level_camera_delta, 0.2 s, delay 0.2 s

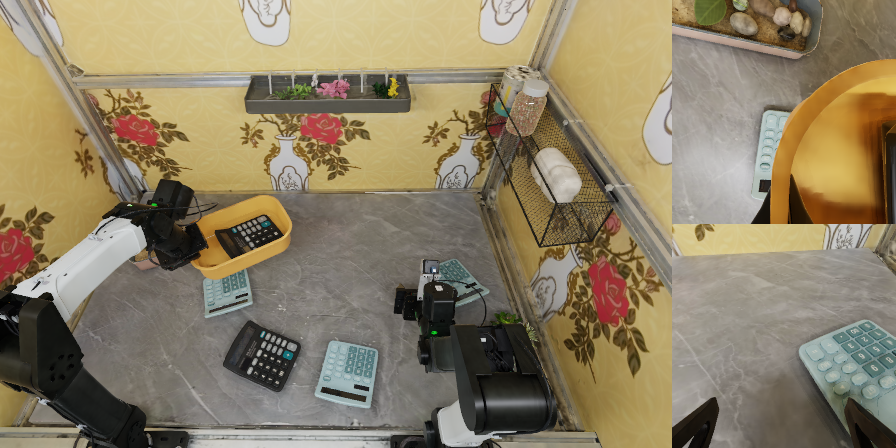R 186 797 490, 1 48 88, 100 4 -3, 93. L -353 693 526, -3 93 38, 87 -16 47, 5. Camera 859, -2 75 67, 100 3 0

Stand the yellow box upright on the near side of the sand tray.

R500500500 L455518457497480503495
